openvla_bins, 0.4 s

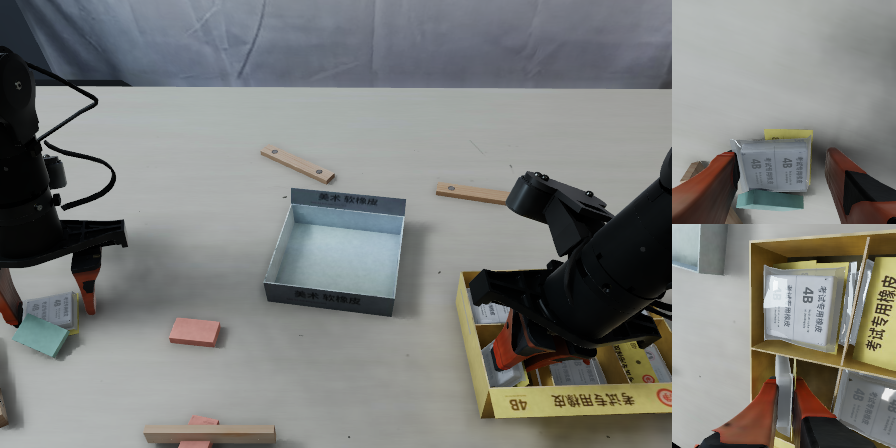R 148 109 494, -41 63 66, 91 27 31, 9. L -278 79 577, -1 83 56, 96 -16 24, 60. Camera 476, -1 -71 -71

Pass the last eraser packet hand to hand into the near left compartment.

128 129 128 128 128 128 0 128 129 127 128 128 128 153
